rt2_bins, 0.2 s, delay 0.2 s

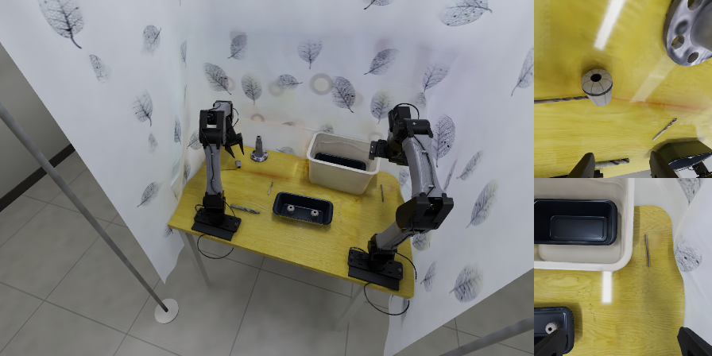R 269 -272 309, 45 0 -89, 2 -100 1, 92. L 345 367 94, -15 -39 -91, 48 -83 28, 47. Camera -570 -74 998, 65 21 -73, 31 -95 0

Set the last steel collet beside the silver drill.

0 128 128 128 128 128 128 0 130 131 125 128 128 128 129
